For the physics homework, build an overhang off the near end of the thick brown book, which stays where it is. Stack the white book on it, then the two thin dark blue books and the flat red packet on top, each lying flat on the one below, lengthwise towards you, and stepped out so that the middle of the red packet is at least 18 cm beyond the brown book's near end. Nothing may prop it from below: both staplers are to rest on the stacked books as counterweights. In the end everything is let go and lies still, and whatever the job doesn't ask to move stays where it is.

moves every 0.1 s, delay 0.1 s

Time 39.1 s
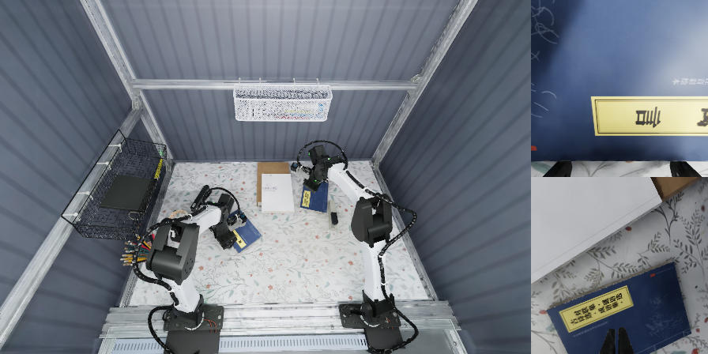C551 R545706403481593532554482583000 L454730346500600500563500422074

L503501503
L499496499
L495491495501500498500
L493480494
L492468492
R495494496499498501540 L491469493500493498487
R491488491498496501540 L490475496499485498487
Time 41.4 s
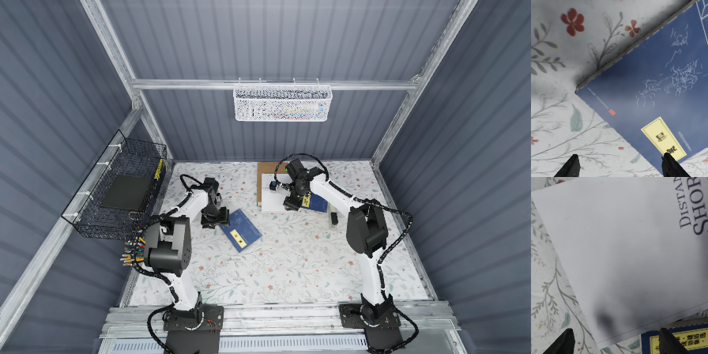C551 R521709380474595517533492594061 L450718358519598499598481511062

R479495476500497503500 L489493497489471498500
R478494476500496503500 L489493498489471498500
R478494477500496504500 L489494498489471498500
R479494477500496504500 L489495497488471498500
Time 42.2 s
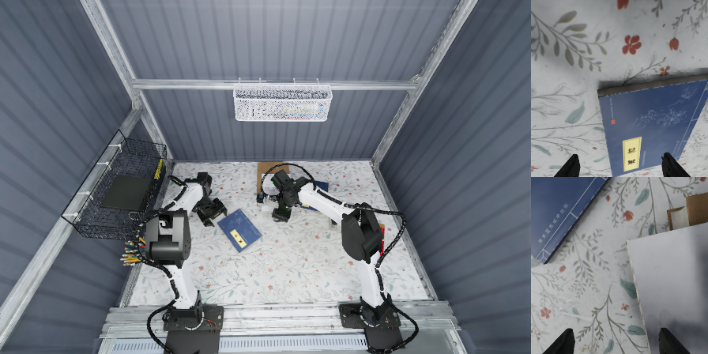C551 R508712367471595511523496597061 L448716363527596498577480561062

R480500477499496503500 L490496496487471498500
R480501477499496503500 L490497495487471498500
R480503478499496503500 L490498495486471498500
R481507477498496503500 L490499497486472498500
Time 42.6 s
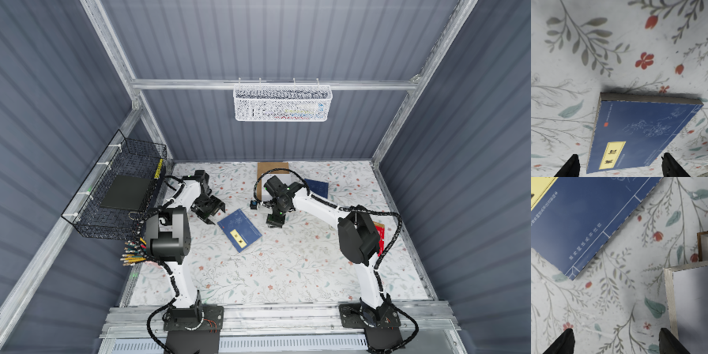C551 R501713361469595508517497599061 L447716366531595498557484580062

R483513478498497503500 L490501496486472498500
R485516481497497502500 L491502495486473498500
R489514486498498502500 L492502492488479499500
R492515490 L493504493489481499500
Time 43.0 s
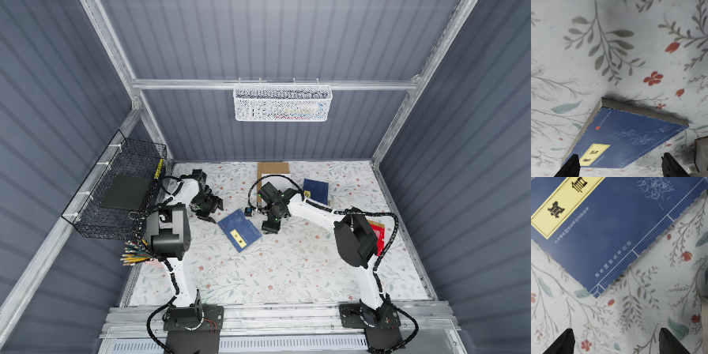C551 R496716356467594506512498599061 L446717368534594497535490593062

R495520491498499501500 L493506493490483499500
R497523491497499500500 L492507494491484499500
R497519492497500500500 L492505494492488500500
R498516493 L492505492493491500500
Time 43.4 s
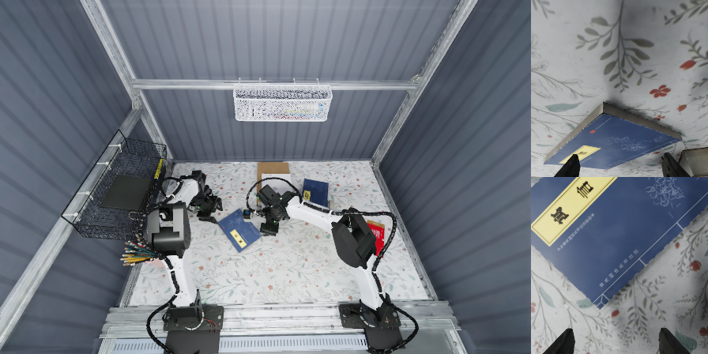C551 R495719355466594506511498599061 L445719369536593497521495598062

R499514492 L493506491494493500500
R500513492 L493508491494493500500
R500515492497500499500 L493510490494494501500
R500515492497499499500 L493512487493494501500
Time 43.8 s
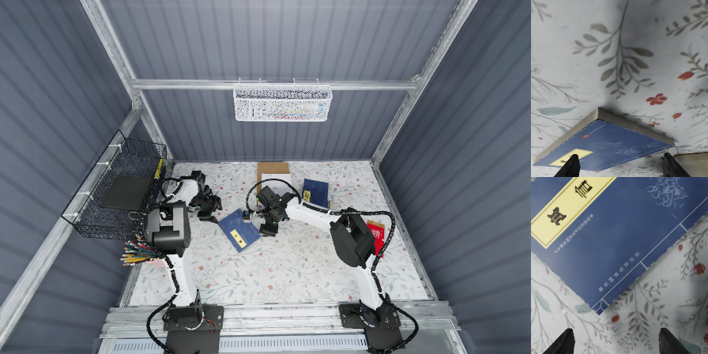C551 R494720355465594506511498599061 L445721370537593499516495599062

R500514492497500499500 L494510485493495501500
R500512492 L494508484493496501500
R500510492 L494505485493497501500
R501510492 L494504485493497501500
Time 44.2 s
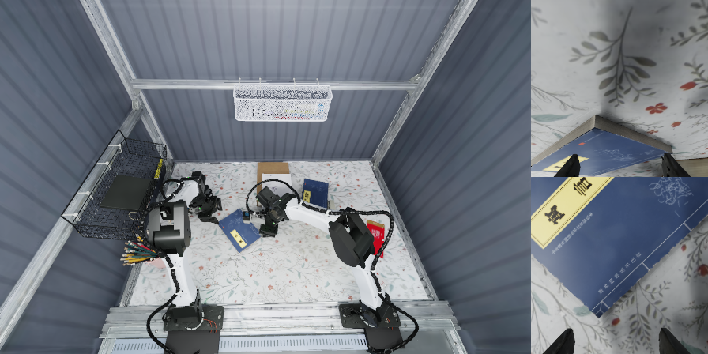C551 R494721355466594505511498599061 L445722371537593499513496599062

R501510492 L494504484493498501500
R501509493 L494504484493498500500
R500505496 L494503485494498501500
R500502499 L495502488495499501500
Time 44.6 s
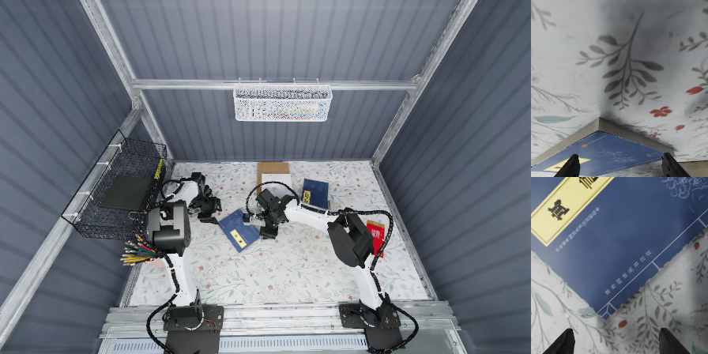C551 R494723353466594504511500599061 L445723370537593498511498599062

L497501492497500501500
L499499496
L499499498
hold
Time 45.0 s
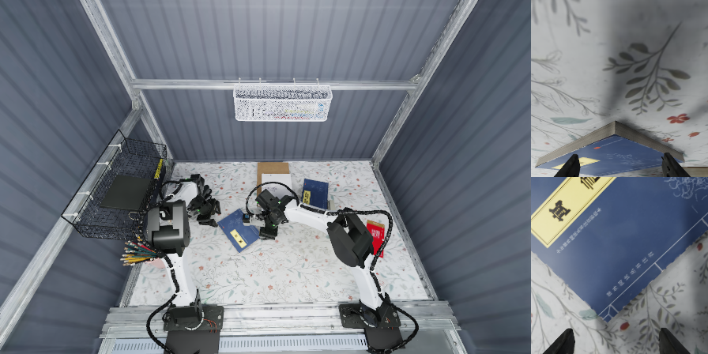C551 R494723353466594503511501599061 L444724367537593495511502599062

hold
hold
hold
L500498501
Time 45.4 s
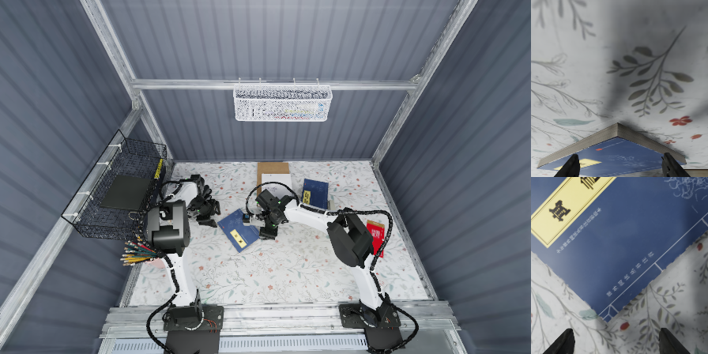C551 R494724353466594503511501599061 L444724367537593494511502599062

L500498501
L500498501
L500498501
L500498501
L500498501
L500498501
hold
L500498501
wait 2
R500502499 L498501501
R500503498 L497504500
R499504497501500501500 L495507499
R498503498 L494508499
R496501499 L494508501500501500500
R493498501503500503500 L494509501
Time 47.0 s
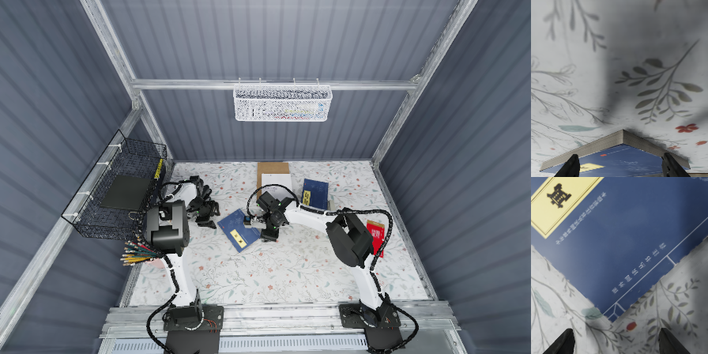C551 R495726351467595502511502599061 L443725366537593494511503599062

R493496501503500503500 L495509502
R494498500502500502500 L496510502
R495500501 L498512501
R495501501 L499513500
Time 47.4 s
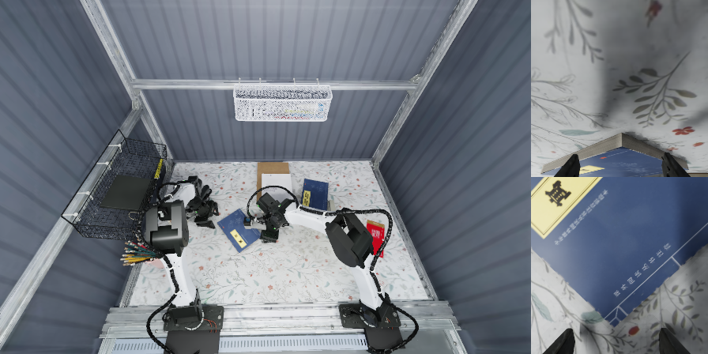C551 R495727351467594502511501599061 L441725366537593495511501599062

R496505500501501501500 L499515500
R496506500 L499515500
R496504501 L499514500
R496506500 L499516499
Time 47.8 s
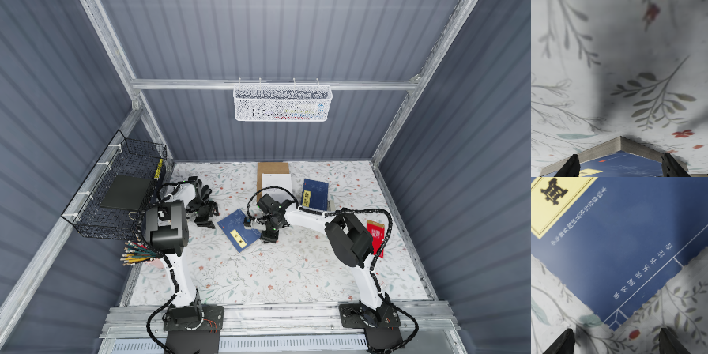C551 R495729351466594503511501599061 L441726366537593495511500599062

R496507500 L499518499
R496509500 L499520499
R497509500 L499519499
R500500500 L500500500500500500500
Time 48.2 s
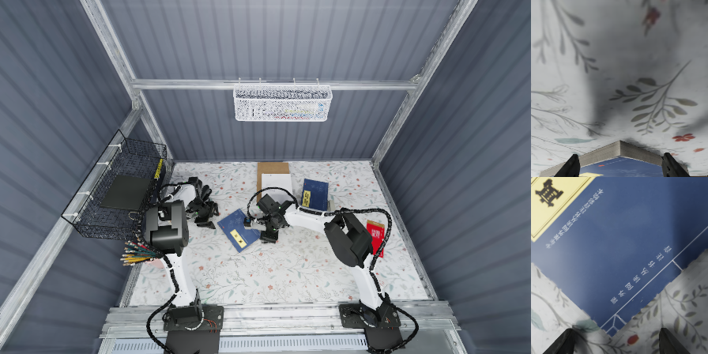C551 R494729352465594504512500599061 L441727366536593496511500599062

R500500500 L500500500
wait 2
R499499499500500500500 L500503501
R497499499 L500506502
R496498499501499501500 L501509503
R495497499 L501512504500501501500
R495497499 L501511503
R495500499 L501514501
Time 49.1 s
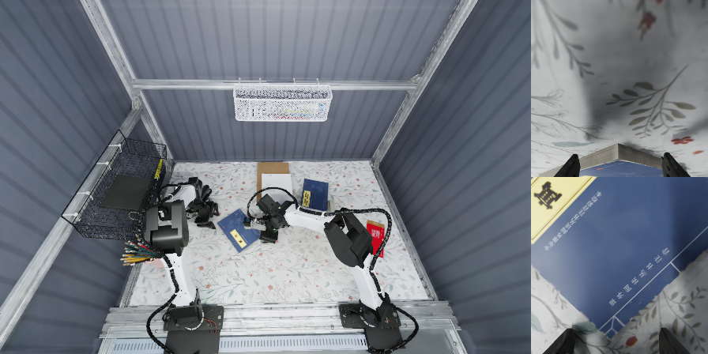C551 R494729352465594504512500599061 L441727367536593497511499599062

R496503498 L500516499498500500500
R496506498 L501517498497500500500
R496509498500499500500 L501518498497500500500
R500500500500500500500 L500500500500500500500
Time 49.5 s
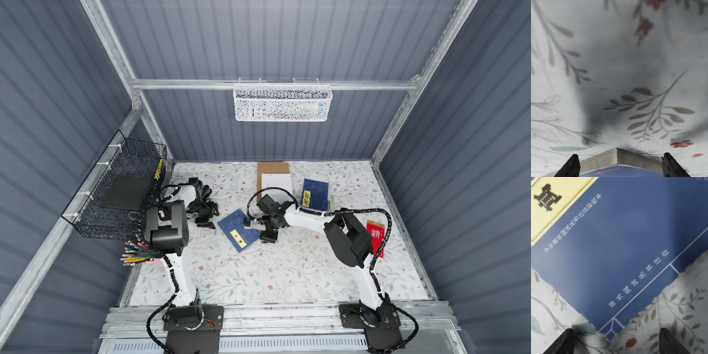C551 R494729352464593504512500599061 L441728367536593498511498599062

L500500500
hold
hold
R499504497499500498489 L505504497497501500488
R498507493498499497489 L509508494494501500488
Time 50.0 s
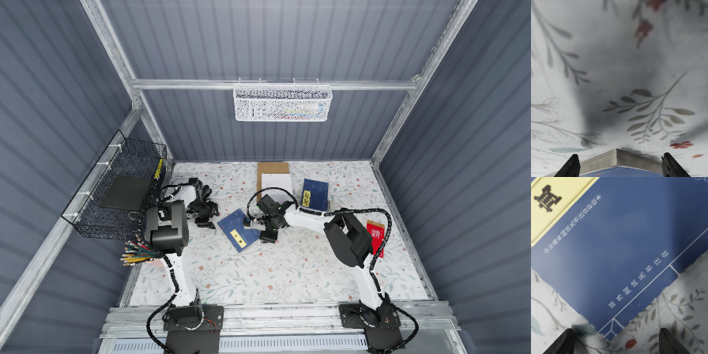C551 R494729352464593504512500599059 L441728367536593498511498599059

R493506495498499498488 L511508492494501499488
R489505497499499499494 L514508492494501498494
R489507497500499500495 L514509491493500498495
R490508496 L513511489492500497500
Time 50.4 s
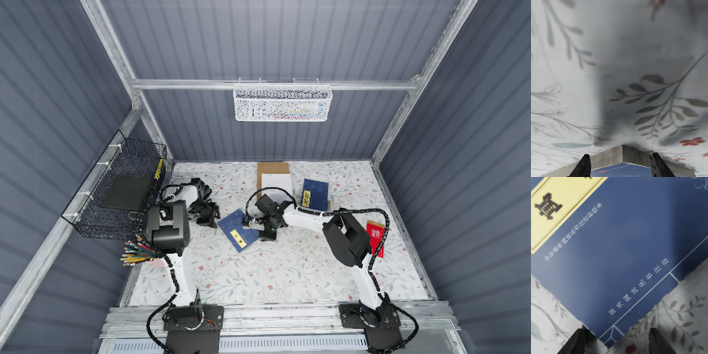C551 R492729352465593504511500599045 L443728366536593495513500599045

R486506499501499502500 L516511486491500495500
R481504502502498505500 L519511484491500494500
R481503502502498505491 L518511484491500493491
R483502503503498506491 L517511484490500493491
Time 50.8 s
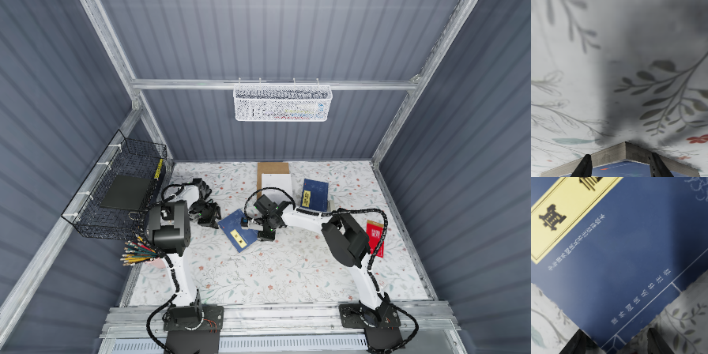C551 R491729352464593504511500599042 L444728365536593494513501599042

R482499504503499507488 L517510483490501493488
R481497505504499507491 L516508481489501493492
R478492507505498509492 L518505481490501492495
R474486509506498512494 L520503483490501491500
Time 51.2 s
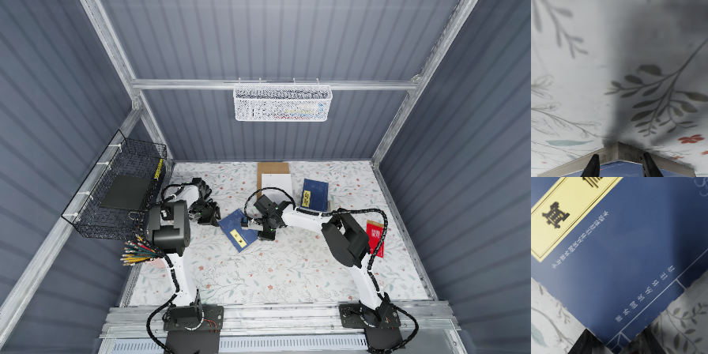C551 R491729352464593504511500599034 L444728366536593496512500599032

R471481510507498513494 L521500484491501490500
R469476512508498515494 L522497485492501489500
R468468511508498515505 L522490485492501489506
R468461511509498516500 L523483486493501489500
R468453511509498516500 L523477485493501489500
R468446512509498515500 L521473485493501490500
R473441511508498513500 L516470490495501493514
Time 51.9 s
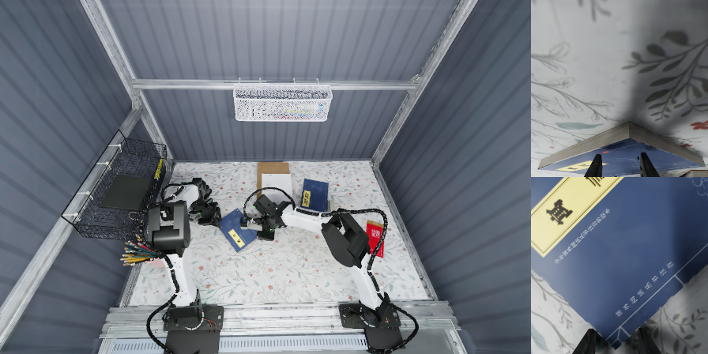C551 R489728352462592504510500600029 L447725363541591491513504599028

R481438509507499511500 L510467497498500495500
R487442506506499509500 L507468502501501497494
R490447504506500508500 L506472505502501497486
R490457504505500507500 L506481504502501497492
